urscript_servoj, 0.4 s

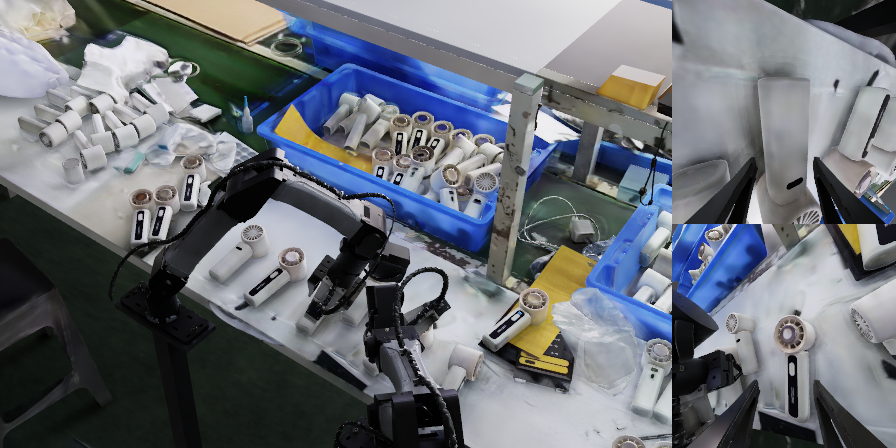R joints 46 37 15 -21 18 60, 196 -162 90, 70 28 -65, -15 -84 -53, 57. L joints -52 129 95 -79 -10 114, 224 46 27, -9 41 -91, -17 89 42, 58. Camera -778 -762 1313, 61 47 -64, 61 -79 0
servoj([0.7945, 0.6436, 0.2594, -0.3719, 0.3066, 1.0509]) # right
rq_move(98) # right
servoj([-0.9154, 2.2490, 1.6553, -1.3735, -0.1768, 1.9980]) # left
rq_move(96) # left

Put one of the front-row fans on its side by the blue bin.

rq_move(99) # right
servoj([-0.9093, 2.2336, 1.6260, -1.3519, -0.1627, 2.0002]) # left
rq_move(98) # left
